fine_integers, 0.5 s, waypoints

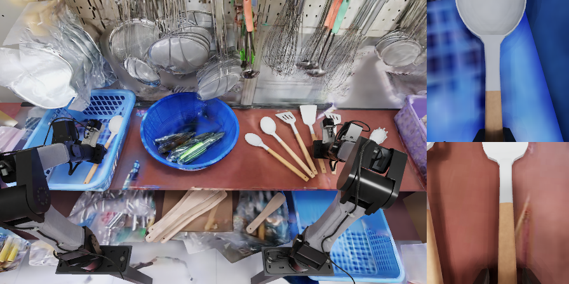R 408 -462 14, 62 1 -78, 1 -100 -1, 32. L 370 370 29, 57 -15 -81, -25 -97 1, 16. Camera -119 -38 825, 56 -1 -83, 1 -100 2
40802,-46202,1419,-29566,-31,-10289,3168,36953,37007,2902,28876,-3540,9312,1570

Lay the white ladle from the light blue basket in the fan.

40125,-45018,6976,-29242,316,-10431,3198,37889,37724,5524,27336,-1249,9875,0
